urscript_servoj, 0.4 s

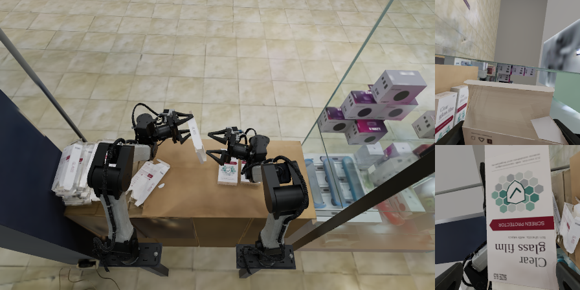R joints 8 104 40 69 -68 106, 356 -33 191, 23 97 3, -18 7 -98, 93. L joints -6 116 60 53 61 -95, 462 47 172, 40 -92 -3, 13 2 99, 81. Camera -129 -47 943, 54 -1 -84, 1 -100 2
servoj([0.1400, 1.8100, 0.7031, 1.1978, -1.1939, 1.8427]) # right
rq_move(3) # right
servoj([-0.1015, 2.0326, 1.0425, 0.9291, 1.0605, -1.6523]) # left
rq_move(36) # left

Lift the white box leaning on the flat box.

servoj([0.1534, 1.8083, 0.7069, 1.1827, -1.1732, 1.8407]) # right
rq_move(0) # right
servoj([-0.1028, 2.0669, 1.0617, 1.0063, 1.0747, -1.7506]) # left
rq_move(41) # left
